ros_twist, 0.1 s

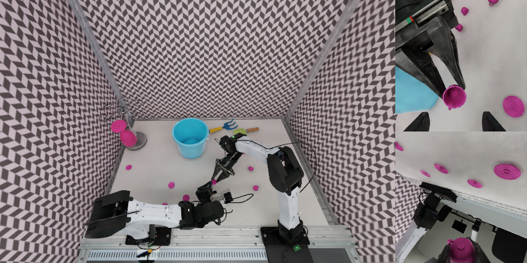R 224 -5 121, -56 60 -57, -44 -80 -42, 25. L 175 13 138, 82 -35 -45, -56 -39 -73, 51. Camera -102 65 887, 64 2 -77, 0 -100 -2

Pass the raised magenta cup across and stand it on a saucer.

right_twist: {linear: {x: 0.000, y: 0.000, z: 0.000}, angular: {x: 0.00, y: 0.00, z: 0.00}}
right_gripper: {position: 0.019}
left_twist: {linear: {x: -0.001, y: -0.001, z: -0.004}, angular: {x: 0.00, y: 0.00, z: 0.00}}
left_gripper: {position: 0.052}
